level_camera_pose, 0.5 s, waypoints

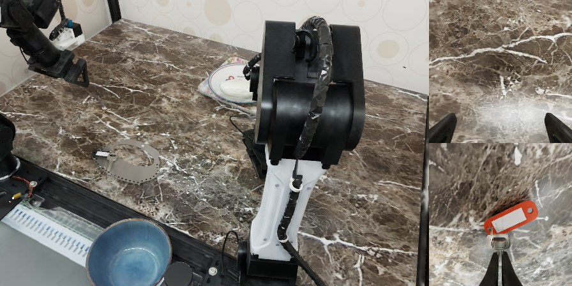R 111 565 465, 0 100 -1, 34 -1 -94, 6. L -373 506 730, 17 91 37, 91 0 -42, 94. Camera 592, 1 71 70, 100 -1 0
R528641366500600499534499406006 L407626433517591537591500458094

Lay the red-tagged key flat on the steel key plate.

R507629367500600499550500413001 L407626433517591537591500458095
